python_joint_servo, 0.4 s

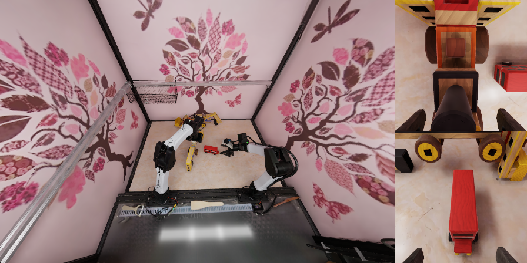R joints 5 95 46 -11 -54 -55, 320 -140 85, 21 84 -50, 97 -25 0, 68. L joints -32 115 108 -69 -3 -18, 374 76 147, 22 -8 -97, -25 -97 2, 68. Camera -140 80 871, 64 -3 -77, -4 -100 0
right.servo_j([0.089, 1.662, 0.807, -0.200, -0.950, -0.955])
right.gripper.move(0.068)
left.servo_j([-0.551, 1.999, 1.879, -1.206, -0.045, -0.308])
left.gripper.move(0.068)

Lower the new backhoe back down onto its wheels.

right.gripper.move(0.069)
left.servo_j([-0.550, 1.995, 1.886, -1.192, -0.070, -0.301])
